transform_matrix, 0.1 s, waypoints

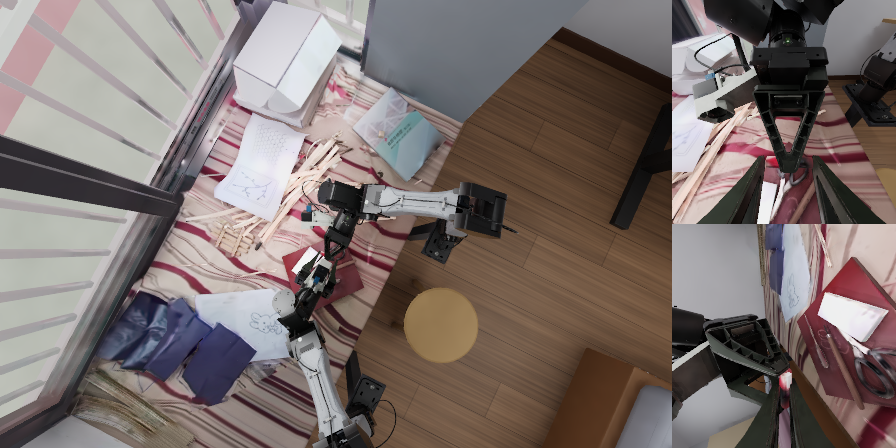R 291 -73 143, 0 92 -39, 1 -39 -92, 11. L 291 -61 148, 0 -92 -38, -100 1 -1, 49. Camera 284 -99 1127, 3 -6 -100, -89 -45 0
right matrix: 1.000 0.011 0.003 0.291 0.001 -0.390 0.921 -0.073 0.012 -0.921 -0.390 0.143; gripper: 0.011
left matrix: -0.011 -1.000 -0.002 0.291 -0.381 0.006 -0.924 -0.061 0.924 -0.010 -0.381 0.148; gripper: 0.049

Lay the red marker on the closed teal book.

right matrix: 1.000 0.011 0.008 0.290 -0.003 -0.382 0.924 -0.073 0.013 -0.924 -0.382 0.145; gripper: 0.000
left matrix: -0.008 -1.000 -0.006 0.292 -0.382 0.009 -0.924 -0.060 0.924 -0.005 -0.382 0.148; gripper: 0.065
